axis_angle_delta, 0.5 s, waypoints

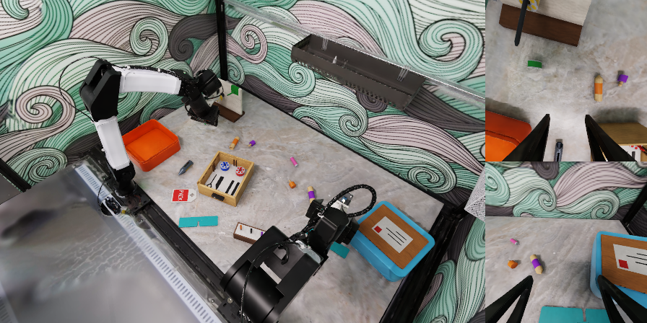R 381 -288 114, 91 13 -39, 13 -99 -4, 95. L 382 278 116, 36 10 -93, 33 -94 3, 53. Camera -96 -360 821, 46 44 -77, 69 -72 0

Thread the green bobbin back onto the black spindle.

right position: 0.0 0.0 0.0
left position: 4.4 7.0 -1.5; rotation: 0.33 -0.94 -0.12 20.4; gripper: 5.4
